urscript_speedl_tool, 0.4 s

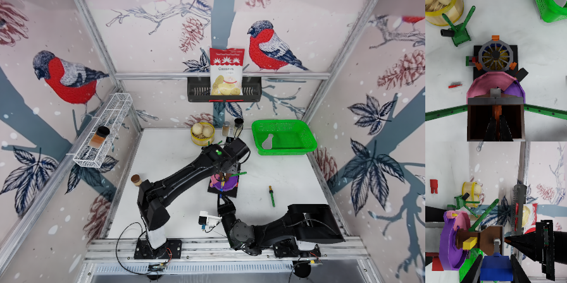R 37 707 295, -30 -1 95, -2 -100 -2, 30. L 66 669 425, 12 86 50, 98 0 -22, 3. Camera 901, 0 76 65, 100 -1 0

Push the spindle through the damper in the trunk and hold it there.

speedl(in_tool([0.000, 0.000, 0.000, 0.00, 0.00, 0.00]), a=5) # right
rq_move(255) # right
speedl(in_tool([-0.006, 0.000, 0.010, 0.00, 0.00, 0.00]), a=5) # left
rq_move(255) # left
